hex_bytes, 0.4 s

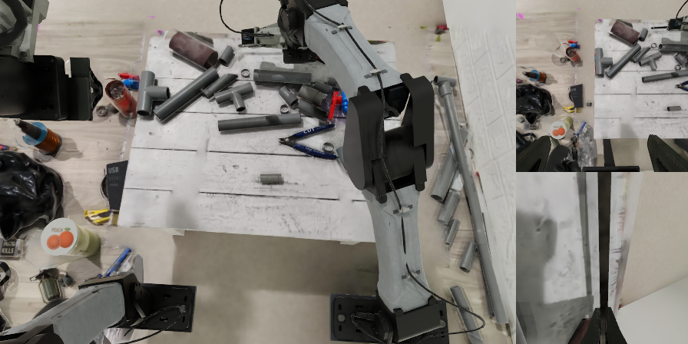R 75 686 495, 2 90 44, -1 -44 90, 6. L -256 414 234, 5 88 47, 100 -2 -6, 92. Camera 721, -1 96 29, 100 1 0

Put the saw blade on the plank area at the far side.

7FC7DB875800800800FFF800800800800800800000
